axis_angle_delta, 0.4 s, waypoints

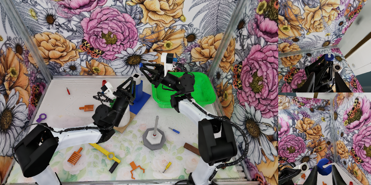R 404 -81 397, 32 89 33, 95 -31 -10, 25. L 357 -30 359, 80 -42 42, -34 25 91, 35. Camera -145 -50 876, 65 -1 -76, -2 -100 0

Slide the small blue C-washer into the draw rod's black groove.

right position: 0.0 0.0 0.3; rotation: 0.36 -0.93 -0.09 0.4; gripper: 0.0
left position: 0.5 -0.8 1.3; rotation: -0.68 -0.60 -0.42 2.3; gripper: 3.6
